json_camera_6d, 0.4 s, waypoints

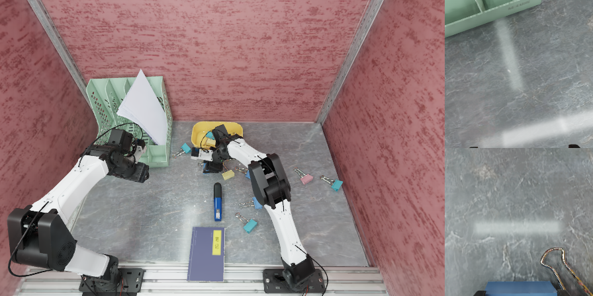R -75 84 1021, -58 45 68, 2 -83 56, 48. L -315 102 858, 8 34 94, 97 18 -15, 60. Camera 886, 0 -61 -79
{"right": {"position": [-0.075, 0.084, 1.021], "rotation": [-0.815, -0.338, -0.471, 0.018, -0.826, 0.563], "gripper": 0.048}, "left": {"position": [-0.315, 0.102, 0.858], "rotation": [0.224, -0.923, 0.313, 0.971, 0.185, -0.150], "gripper": 0.060}}

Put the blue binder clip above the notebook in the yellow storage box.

{"right": {"position": [-0.062, 0.044, 0.989], "rotation": [-0.817, -0.345, -0.462, 0.015, -0.814, 0.581], "gripper": 0.033}, "left": {"position": [-0.314, 0.102, 0.857], "rotation": [0.225, -0.924, 0.309, 0.971, 0.186, -0.150], "gripper": 0.060}}
